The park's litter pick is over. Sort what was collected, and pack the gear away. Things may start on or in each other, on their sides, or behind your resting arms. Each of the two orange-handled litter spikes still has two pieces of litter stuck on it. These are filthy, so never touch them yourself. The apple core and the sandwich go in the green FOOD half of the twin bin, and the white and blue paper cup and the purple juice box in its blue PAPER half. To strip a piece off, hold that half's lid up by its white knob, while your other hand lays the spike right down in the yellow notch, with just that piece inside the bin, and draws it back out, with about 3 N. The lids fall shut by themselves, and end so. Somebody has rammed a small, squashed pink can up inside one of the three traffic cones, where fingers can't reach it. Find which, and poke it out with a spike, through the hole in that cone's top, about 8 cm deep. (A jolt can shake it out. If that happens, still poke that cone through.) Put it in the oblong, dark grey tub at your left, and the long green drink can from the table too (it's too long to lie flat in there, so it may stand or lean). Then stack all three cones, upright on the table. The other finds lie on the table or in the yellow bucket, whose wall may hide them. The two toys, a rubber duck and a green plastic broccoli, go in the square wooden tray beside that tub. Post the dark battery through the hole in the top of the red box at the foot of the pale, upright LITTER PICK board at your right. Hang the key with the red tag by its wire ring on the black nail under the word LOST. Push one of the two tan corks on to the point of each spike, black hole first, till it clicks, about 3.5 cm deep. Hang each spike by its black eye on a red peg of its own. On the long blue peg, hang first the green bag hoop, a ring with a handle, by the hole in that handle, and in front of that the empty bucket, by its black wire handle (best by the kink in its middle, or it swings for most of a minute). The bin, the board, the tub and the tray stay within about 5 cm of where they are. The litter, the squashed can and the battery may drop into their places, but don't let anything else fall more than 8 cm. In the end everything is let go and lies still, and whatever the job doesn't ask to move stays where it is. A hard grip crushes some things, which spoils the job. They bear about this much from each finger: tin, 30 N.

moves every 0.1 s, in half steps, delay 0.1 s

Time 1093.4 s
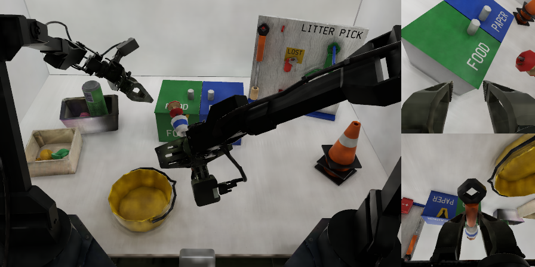C544 R494630370494583555402506481020 L467633424573568507462532587041

R486490491483540506490 L578496530534524486500
R489492491484534504490 L569496525530520487500
R489492494487528504490 L558496522524516490500
R494496500491518503490 L537496514514508494500
R497500503496508501490 L531498512511506494500
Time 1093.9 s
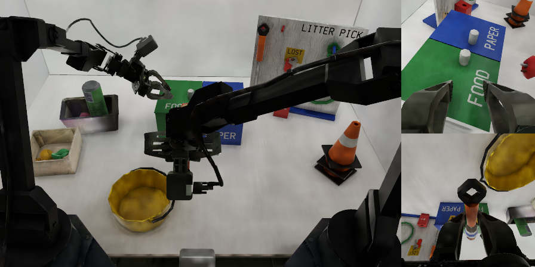C544 R492627368502589547400501503020 L479632428578562509477516596041

R500502506 L530496513511508494500
R501502507 L530498510511508494500
R500502508 L530498507510508496500
R501502510 L527498507510506496500
R499502507 L521498507507504496500
